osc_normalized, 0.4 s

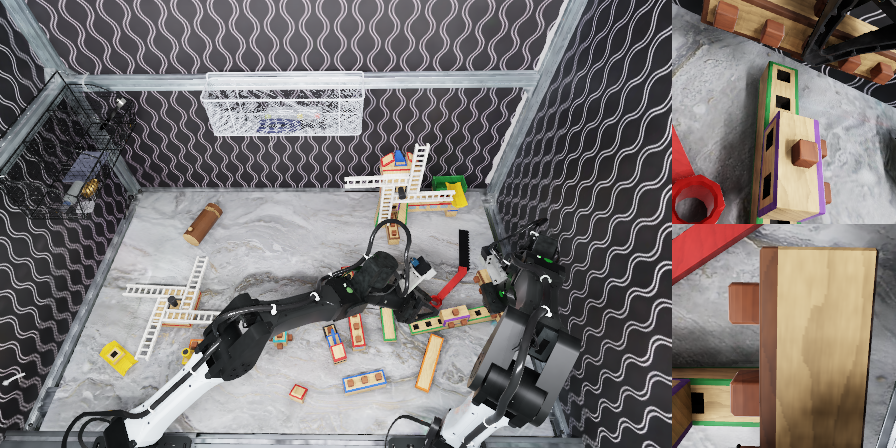R 312 -473 90, 27 -2 -96, 20 -98 7, 43. L 305 -319 78, -3 -92 -40, -90 -15 42, 46. Camera -101 -108 914, 62 1 -79, 1 -100 -1

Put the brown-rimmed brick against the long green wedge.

[0.002, -0.002, -0.049, 0.000, 0.000, 0.000, 1.00, 0.000, 0.000, 0.000, 0.000, 0.000, 0.000, 0.04]
